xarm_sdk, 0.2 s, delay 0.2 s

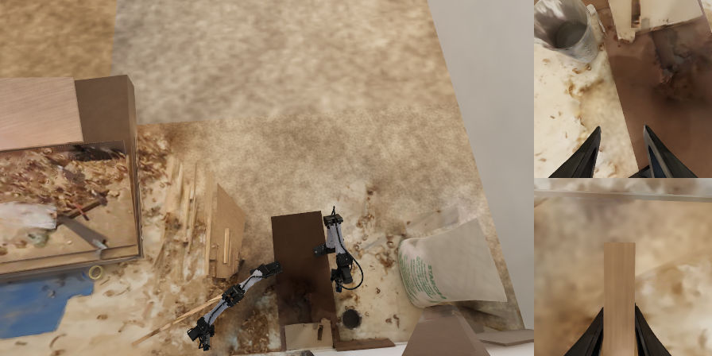R 256 -700 15, 40 -8 -91, -22 -98 -1, 32. L 227 164 166, 42 -25 -87, -50 -86 1, 52. Camera 186 -283 2440, -31 11 -94, 33 94 0
right.set_servo_cartesian([256.3, -700.5, 14.7, -179.2, -23.9, -13.0])
right.set_gripper_position(298)
left.set_servo_cartesian([227.0, 164.2, 166.4, 179.4, -29.2, -30.0])
left.set_gripper_position(482)

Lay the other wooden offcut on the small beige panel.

right.set_servo_cartesian([243.7, -639.7, 74.5, -178.7, -24.2, -18.8])
right.set_gripper_position(0)
left.set_servo_cartesian([227.0, 164.2, 166.5, 179.4, -29.3, -30.1])
left.set_gripper_position(488)
